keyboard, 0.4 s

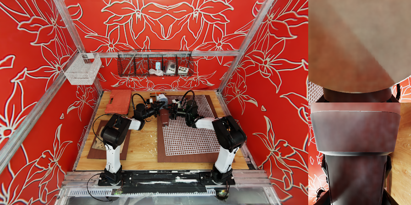R 63 689 516, -97 8 24, 6 99 -9, 55. L 60 693 558, 88 -2 48, -6 -100 7, 58. Camera 872, -1 76 65, 100 1 0

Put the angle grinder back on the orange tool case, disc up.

R> r1 x41 L> f1 x40
